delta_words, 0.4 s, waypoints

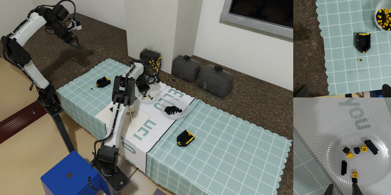R -19 874 972, 9 98 16, 35 12 -93, 23. L -443 611 1126, 33 89 31, 71 -2 -70, 94. Camera 921, 0 69 73, 100 0 0

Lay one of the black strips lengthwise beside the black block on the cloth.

R right 12 down 7 away 14 tipaway 3 cw 2 tipright 2 close 1 L right 0
